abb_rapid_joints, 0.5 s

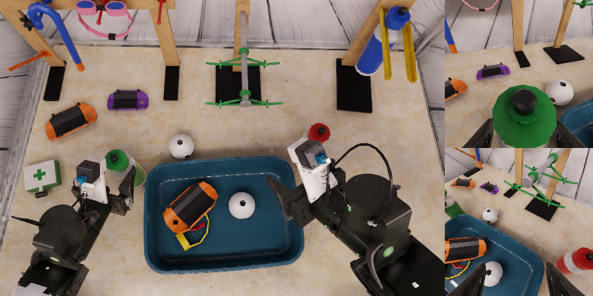R joints 29 62 49 -20 -6 -2, 298 -118 231, 68 51 -53, 58 -81 -3, 68. L joints -14 65 12 36 0 0, 327 228 126, 93 -22 -31, -23 -97 0, 65. Camera 154 -4 754, 34 1 -94, 2 -100 0
T_ROB_R: MoveAbsJ [29.3,61.9,49.2,-19.9,-6.2,-2.4], vmax, fine, tool0;
T_ROB_R: g_MoveTo 68.0;
T_ROB_L: MoveAbsJ [-13.7,65.5,12.0,35.8,-0.4,-0.1], vmax, fine, tool0;
T_ROB_L: g_MoveTo 65.4;

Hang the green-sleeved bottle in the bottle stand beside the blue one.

T_ROB_R: g_MoveTo 68.8;
T_ROB_L: MoveAbsJ [-13.7,47.2,9.5,24.7,0.1,0.3], vmax, fine, tool0;
T_ROB_L: g_MoveTo 79.4;
